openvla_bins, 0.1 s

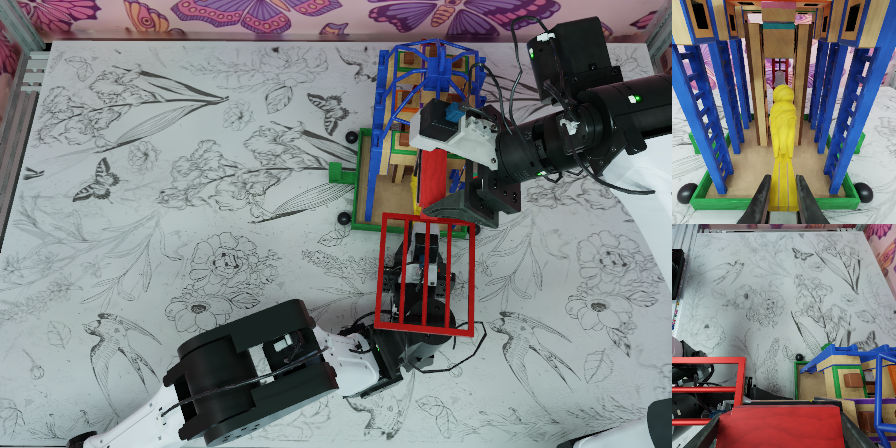R 113 -51 668, -71 19 68, 10 -92 37, 76. L 118 10 850, 11 -88 46, 99 9 -5, 18. Camera 866, 0 -40 -92

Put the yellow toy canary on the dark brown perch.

128 128 128 128 128 128 197 128 127 129 128 128 128 0
